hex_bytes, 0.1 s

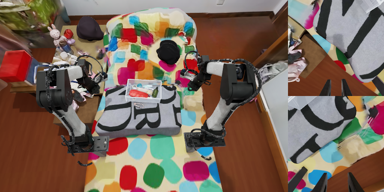R 298 823 513, -17 98 12, 62 1 79, 31. L -300 822 488, 15 98 12, 67 -1 -74, 16. Camera 996, 0 88 48, 100 0 0

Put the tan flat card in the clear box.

done
